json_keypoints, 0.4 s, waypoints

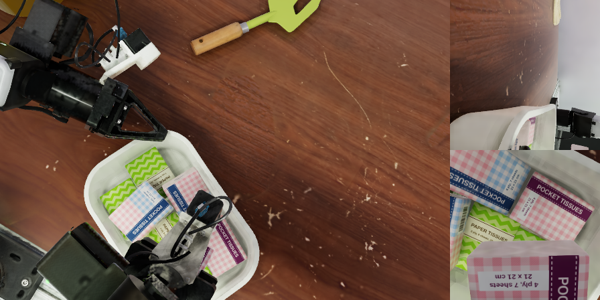R 121 34 111, 27 -2 -96, 0 -100 2, 43. L 262 155 75, 12 -94 -32, -3 -33 94, 4. Camera 157 -6 760, 18 10 -98, 49 -87 0
{"right": {"points": [88.7, 36.0, 226.7, 120.8, 65.5, 110.5, 120.6, 2.5, 111.5]}, "left": {"points": [246.9, 267.5, 114.1, 261.3, 150.9, 86.8, 262.0, 158.8, 64.1]}}

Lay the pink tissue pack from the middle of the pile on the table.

{"right": {"points": [210.0, -65.6, 215.1, 240.8, -43.5, 98.5, 240.8, -93.2, 99.7]}, "left": {"points": [246.4, 269.2, 109.6, 262.3, 154.3, 76.4, 262.5, 163.3, 54.1]}}
